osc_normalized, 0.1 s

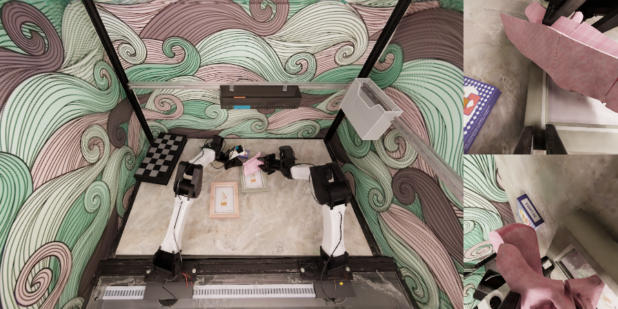R 513 -87 66, 54 70 -47, -59 -8 -80, 29. L 528 16 34, 9 -82 -57, -99 -11 0, 13. Camera -129 69 885, 65 -1 -76, -1 -100 0

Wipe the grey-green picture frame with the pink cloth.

[-0.030, -0.003, -0.011, -0.003, 0.013, 0.008, 0.53, -0.012, 0.010, -0.042, 0.022, 0.028, 0.004, 0.73]
